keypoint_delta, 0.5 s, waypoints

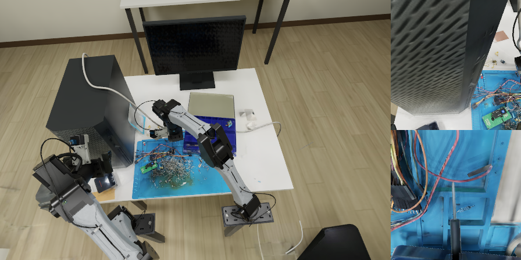R -114 869 497, 2 100 5, -14 -4 99, 7. L -361 633 300, -7 55 83, 100 0 9, 92. Camera 931, -2 85 53, 100 3 0

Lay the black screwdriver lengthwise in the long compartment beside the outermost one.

R565436516451496535488498510 L500500500500500500500500500
